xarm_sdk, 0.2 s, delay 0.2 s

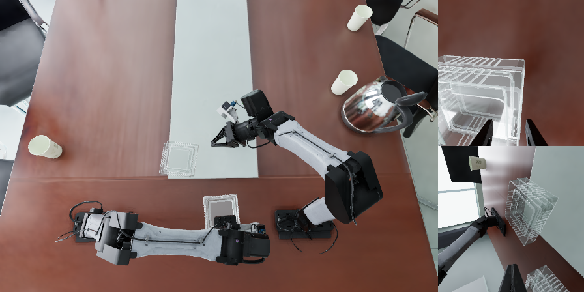R 243 -38 146, -19 86 -48, 7 -47 -88, 2. L -21 -69 59, 17 2 -98, -98 -7 -17, 35. Camera 4 -40 874, 30 -2 -95, -1 -100 1
right.set_servo_cartesian([243.1, -37.8, 146.0, -118.4, 1.5, 11.8])
right.set_gripper_position(18)
left.set_servo_cartesian([-21.2, -69.2, 59.1, -170.1, 0.4, -86.0])
left.set_gripper_position(316)

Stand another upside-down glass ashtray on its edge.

right.set_servo_cartesian([243.1, -37.8, 146.1, -118.4, 1.4, 11.8])
left.set_servo_cartesian([-23.5, -69.5, 72.0, -170.8, 0.6, -86.0])
left.set_gripper_position(323)
